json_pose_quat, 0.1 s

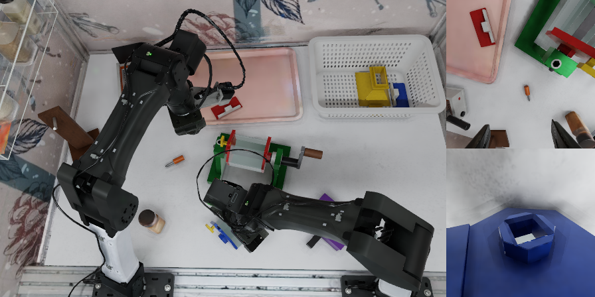R 148 51 39, -1 24 -97, -70 -69 -16, 93. L 370 150 213, 11 -3 -99, -94 -32 -10, 63. Camera -11 7 905, 40 8 -91, 2 -100 -8
{"right": {"position": [0.148, 0.051, 0.039], "rotation": [0.109, -0.919, 0.376, 0.053], "gripper": 0.093}, "left": {"position": [0.370, 0.150, 0.213], "rotation": [0.021, -0.812, 0.581, -0.053], "gripper": 0.063}}

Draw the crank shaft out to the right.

{"right": {"position": [0.148, 0.050, 0.045], "gripper": 0.094}, "left": {"position": [0.359, 0.115, 0.251], "rotation": [0.017, -0.769, 0.627, -0.122], "gripper": 0.068}}
